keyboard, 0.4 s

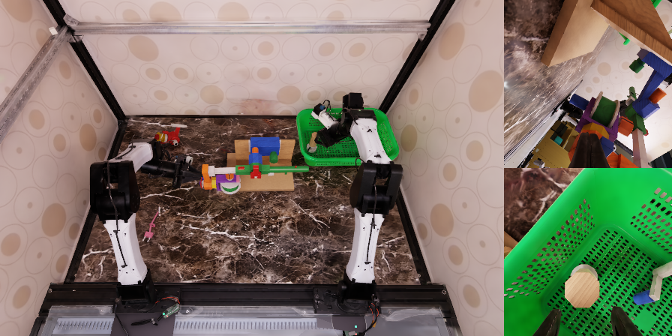R 271 808 647, -32 86 40, 78 0 63, 42. L -179 801 471, 96 28 -5, 26 -82 51, 0. Camera 912, 0 85 53, 100 0 0

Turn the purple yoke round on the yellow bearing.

L> r11 w1
